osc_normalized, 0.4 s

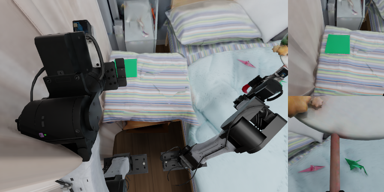R 314 -579 398, 57 -80 -16, -81 -58 -1, 11. L 268 139 667, 76 0 -65, 0 -100 0, 95. Camera 28 37 1008, 38 -2 -92, -10 -100 -2

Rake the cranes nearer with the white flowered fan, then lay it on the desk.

[0.315, -0.363, 0.002, 0.407, -0.500, -0.045, 1.00, 0.000, 0.000, 0.000, 0.000, 0.000, 0.000, -1.00]
